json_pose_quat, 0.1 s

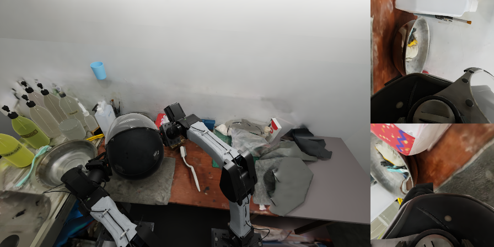R 361 126 204, 28 53 -80, -74 -42 -53, 47. L 231 358 194, 96 10 -26, 25 12 96, 47. Camera -119 0 837, 68 3 -73, 8 -100 3
{"right": {"position": [0.361, 0.126, 0.204], "rotation": [0.315, -0.842, 0.439, -0.004], "gripper": 0.047}, "left": {"position": [0.231, 0.358, 0.194], "rotation": [0.428, 0.503, 0.615, 0.431], "gripper": 0.047}}

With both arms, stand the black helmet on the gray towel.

{"right": {"position": [0.358, 0.178, 0.232], "rotation": [0.358, -0.842, 0.404, -0.001], "gripper": 0.004}, "left": {"position": [0.228, 0.380, 0.219], "rotation": [0.460, 0.507, 0.582, 0.438], "gripper": 0.003}}
